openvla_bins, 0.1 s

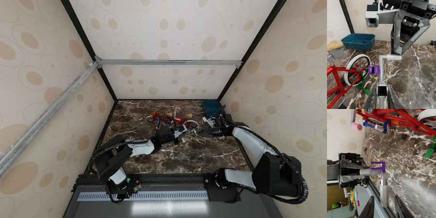R 236 164 670, -87 18 46, 50 32 80, 31. L 144 162 673, 90 -14 41, 36 76 -54, 16. Camera 793, 1 -65 -76

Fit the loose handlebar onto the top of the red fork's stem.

126 128 129 128 128 128 87 128 128 128 128 128 128 0
